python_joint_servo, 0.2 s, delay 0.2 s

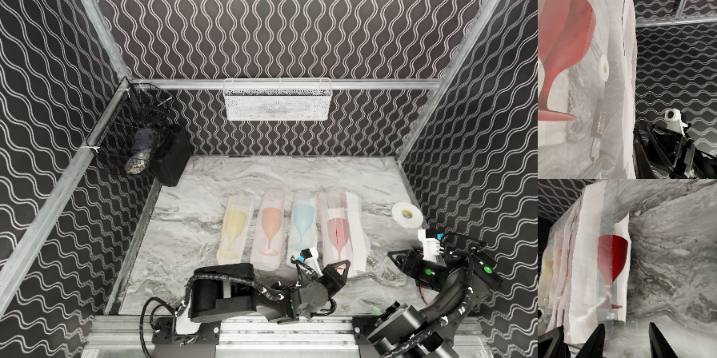R joints -56 52 43 -80 -51 -39, 170 -328 171, 65 41 -64, -7 -81 -59, 41. L joints -84 114 49 61 -36 -89, 155 -176 154, 67 -74 -7, 0 -9 100, 3. Camera -120 56 908, 63 0 -78, 0 -100 0
right.servo_j([-0.983, 0.906, 0.752, -1.400, -0.882, -0.683])
right.gripper.move(0.041)
left.servo_j([-1.467, 1.987, 0.855, 1.065, -0.627, -1.546])
left.gripper.move(0.003)

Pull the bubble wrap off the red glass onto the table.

right.gripper.move(0.042)
left.servo_j([-1.407, 1.575, 0.875, 0.544, -0.597, -1.524])
left.gripper.move(0.000)
